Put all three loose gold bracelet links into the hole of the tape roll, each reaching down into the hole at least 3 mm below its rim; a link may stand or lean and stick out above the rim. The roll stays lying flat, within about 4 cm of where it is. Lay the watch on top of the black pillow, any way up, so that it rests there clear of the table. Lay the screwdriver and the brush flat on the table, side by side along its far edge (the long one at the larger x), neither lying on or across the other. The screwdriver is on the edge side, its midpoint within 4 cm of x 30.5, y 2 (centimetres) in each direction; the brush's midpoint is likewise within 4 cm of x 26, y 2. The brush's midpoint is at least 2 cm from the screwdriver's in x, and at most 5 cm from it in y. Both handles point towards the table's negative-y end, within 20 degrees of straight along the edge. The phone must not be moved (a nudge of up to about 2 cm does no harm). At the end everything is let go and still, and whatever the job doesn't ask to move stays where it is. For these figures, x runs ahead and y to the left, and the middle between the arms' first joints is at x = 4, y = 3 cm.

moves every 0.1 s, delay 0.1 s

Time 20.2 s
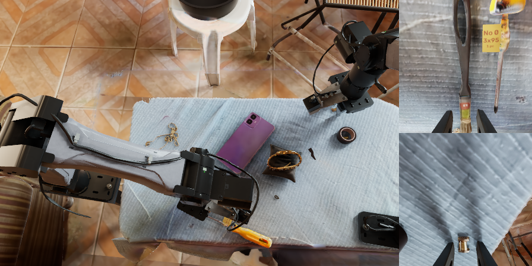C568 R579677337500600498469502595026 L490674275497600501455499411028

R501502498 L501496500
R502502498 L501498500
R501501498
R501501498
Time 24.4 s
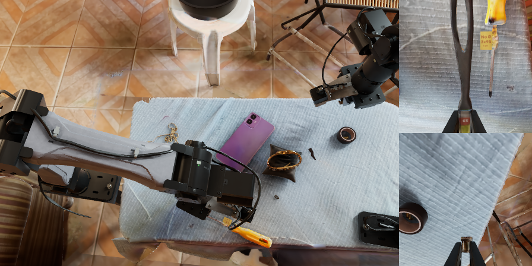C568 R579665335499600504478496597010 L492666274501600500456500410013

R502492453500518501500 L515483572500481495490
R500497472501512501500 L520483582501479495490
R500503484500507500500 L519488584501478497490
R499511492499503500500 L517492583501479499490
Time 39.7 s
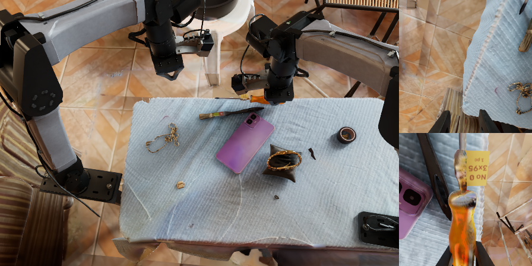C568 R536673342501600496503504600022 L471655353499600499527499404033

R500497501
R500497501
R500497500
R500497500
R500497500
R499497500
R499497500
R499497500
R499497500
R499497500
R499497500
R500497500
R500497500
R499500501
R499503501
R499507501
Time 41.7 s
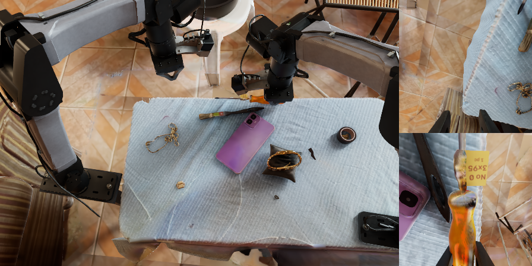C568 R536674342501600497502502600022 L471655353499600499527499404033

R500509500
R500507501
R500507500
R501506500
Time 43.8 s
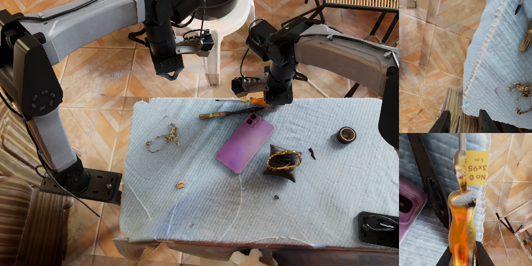C568 R536676342501600497502503600022 L471655353499600499527499404033

hold
hold
hold
R500499501500500500514
R500499501500500500513
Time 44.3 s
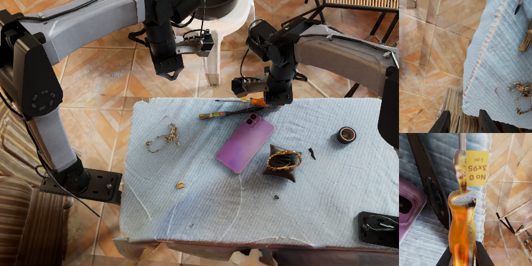C568 R537676342501600497502503600023 L471655353499600499527499404033

R500499501500500500510
hold
hold
hold
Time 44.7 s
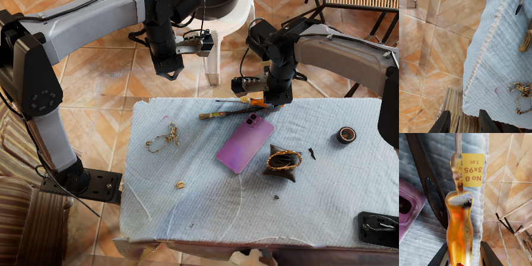C568 R536676342501600498502502600034 L471655353499600499527499404033

R501500499
R501500498
R502491498
R502482497
R501456498503500502500
R500432498505500504500
R496437495505501505500
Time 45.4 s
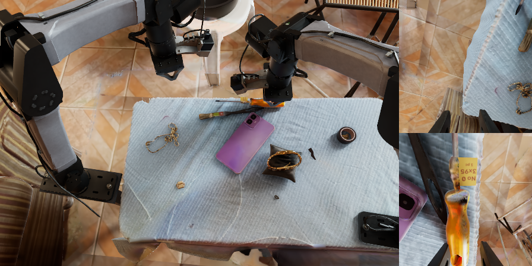C568 R536674343501600498502502600034 L471655353499600499527499404033

R492447491505501506500
R480466475503500507500
R467481461500500507500
R449486443499498509500
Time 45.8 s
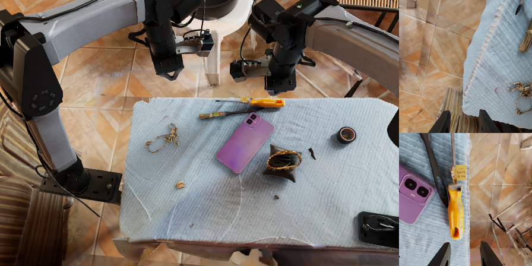C568 R533661343497600503502497600034 L471655353499600499527499404033

R436486433499498511500
R429483431500498514500
R427481432500500516500
R428480433499500517500
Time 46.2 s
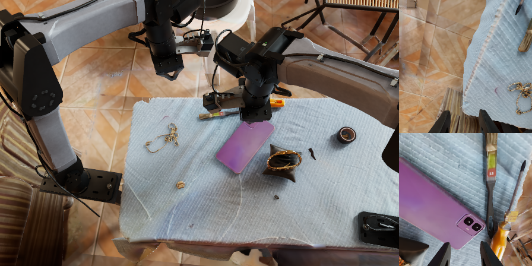C568 R515662323494600501494498600034 L471655353499600499527499404033

R429480433498500517500
R428479434498500517500
R425479436497500517500
R431493443496500514500
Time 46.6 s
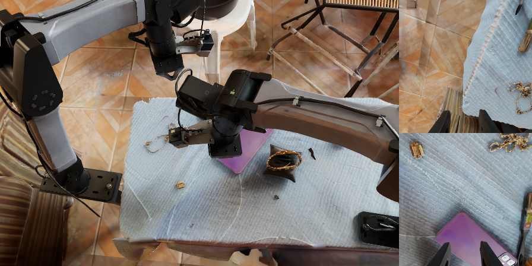C568 R495658302484599502488496599034 L471655353499600499527499404033

R440509448495500510500
R458533462494501504500
R469546474494501500500
R480539485495502500500
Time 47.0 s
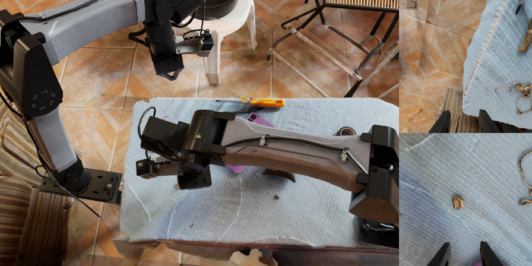C568 R480663288479598499485498599034 L471655353499600499527499404033

R485526490496502502500
R487506491497501505500
R487497491498501506500
R490498490497501505500
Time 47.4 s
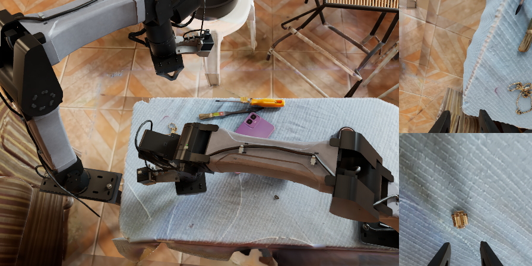C568 R479673287483599498486500599034 L471655353499600499527499404033

R491498490497501505500
R491498490497501504500
R492498490497501504500
R494498490497500503500
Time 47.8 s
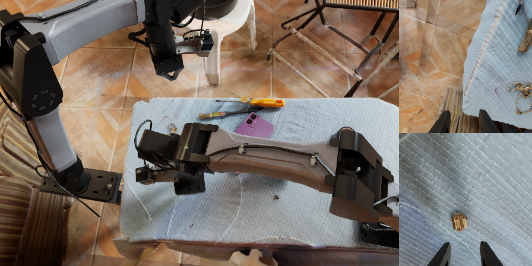C568 R478672287482598498486500599034 L471655353499600499527499404033

R495499492498500503500
R498498496
R499497499
R499494501
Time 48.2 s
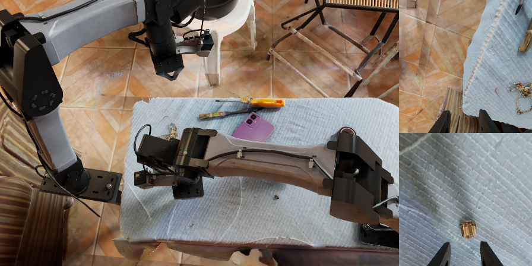C568 R477674284480598495486502599034 L471655353499600499527499404033

R499493502
R500493502
R500494502
R500494501
R500494501
R500494501
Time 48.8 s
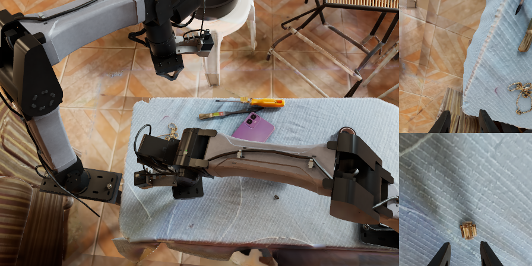C568 R476674284480598495487502599034 L471655353499600499527499404033

R500495501
R501498501
hold
R501502501
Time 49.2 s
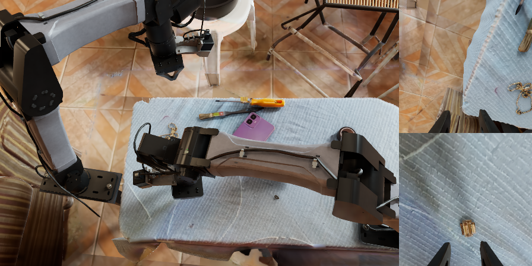C568 R476672284479598496487502599034 L471655353499600499527499404033

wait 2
R500501501500495499500
R500501500500491499500
R497504501500486499500
R493507501500481500500
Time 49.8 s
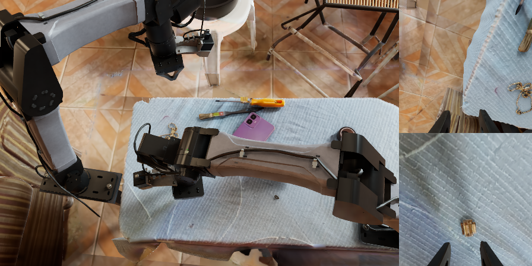C568 R476672284479598495484501599034 L471655353499600499527499404033

R493514500499485499500
R498527500499490496500
R504536500498495493500
R505535500498497493500
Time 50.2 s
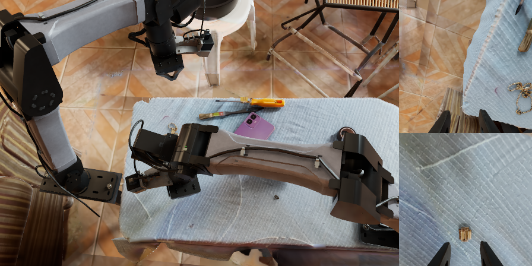C568 R472669284473596494471498596034 L471655353499600499527499404033

R505531500497498493500
R505528500497498493500
R505528500498499494500
R505525500498499494500
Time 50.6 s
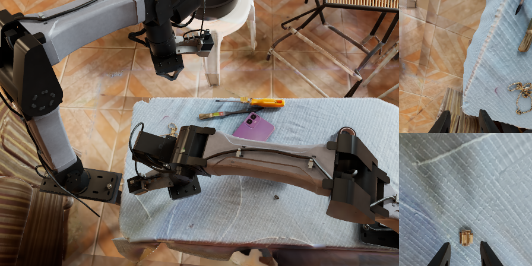C568 R472671284475597494470499595034 L471655353499600499527499404033

R505522500498499495500
R505522501498499495500
R505522501498499495500
R504520500498499495500
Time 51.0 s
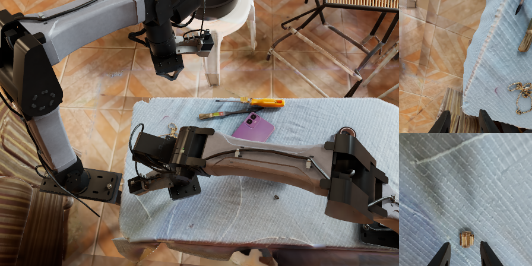C568 R473673284476597493469499595034 L471655353499600499527499404033

R504514501499499496500
R501504501
R500500500
hold
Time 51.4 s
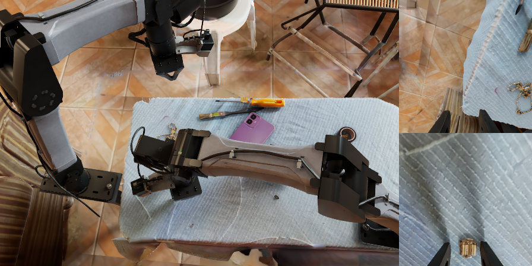C568 R473677284479598492469501595034 L471655353499600499527499404033

hold
hold
R500500500500500500476
R500501500500500500476
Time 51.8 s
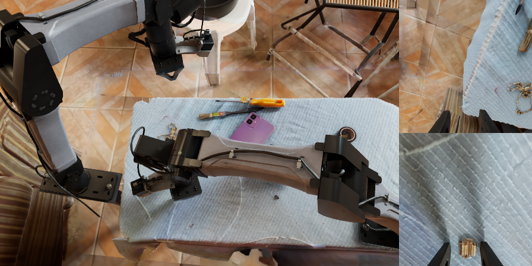C568 R473677284479597492469501595028 L471655353499600499527499404033

R501501500500501500487
R501501500500500500494
R503499499500500499494
R505497499499500498494
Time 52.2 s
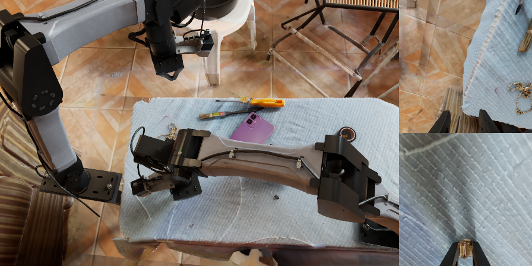C568 R473677284479597492469501595016 L471655353499600499527499404033

R505464499500501501490
R506430499501501504490
R507409502502504507504
R511399505502507509500
R530417511501516509500
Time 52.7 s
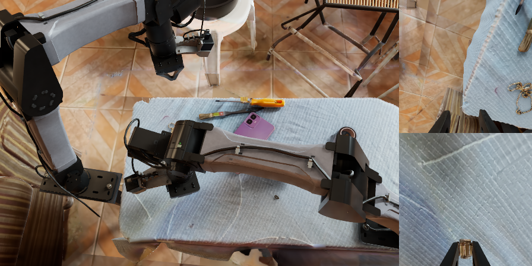C568 R472668284478597492468500595016 L471655353499600499527499404033

R545438517501523508490
R567463523500531505490
R567476531502536507504
R569486534503539508500
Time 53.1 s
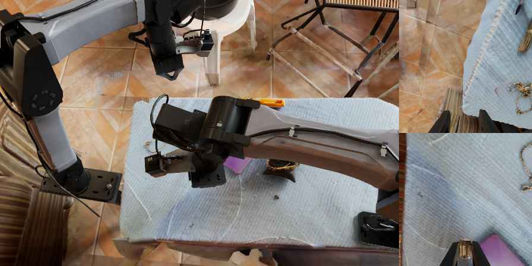C568 R491651287477597494488503599016 L471655353499600499527499404033

R570488536505540508500
R570487536506540508490
R570486536507539508490
R572488536507539507504
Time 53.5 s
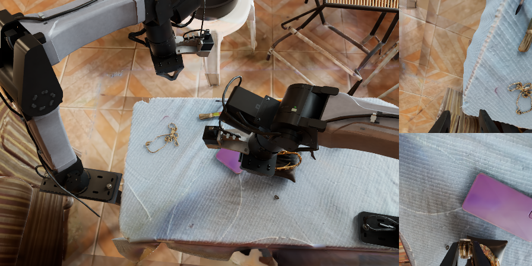C568 R515653294479598500520505598016 L471655353499600499527499404033

R576491535507539505500
R578492534507538504500
R579493533508537503490
R580494532508536502490
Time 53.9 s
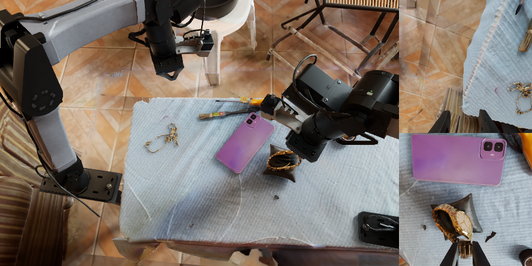C568 R544652304480597509559505580016 L471655353499600499527499404033

R581495531508535501504
R575496528507533500500
R570497525507530500500
R552504519506522499490
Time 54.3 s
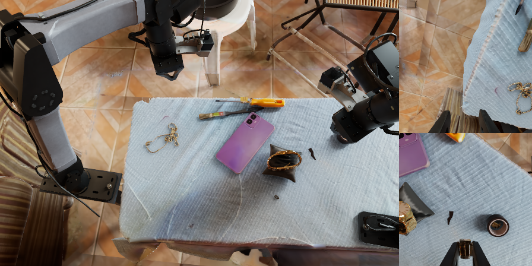C568 R569652314484597518585504553016 L471655353499600499527499404033

R538510514506516498490
R520519510505508498504
R510524510506505498500
R506528509506503498500
